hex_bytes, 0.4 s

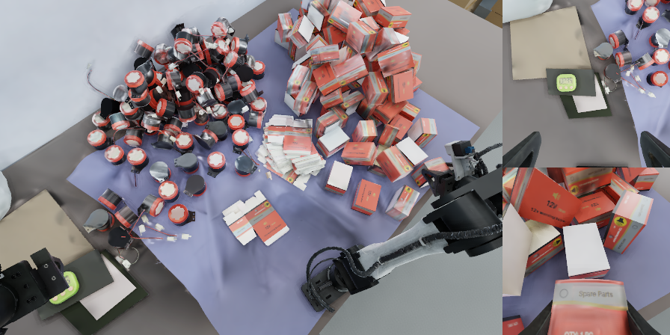R 500 731 347, -25 60 76, 94 -5 34, 53. L -355 501 41, -26 89 38, 85 2 53, 94. Camera 800, 0 90 43, 100 0 0

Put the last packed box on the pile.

80A7FE8058008008007E6800800800800800800000
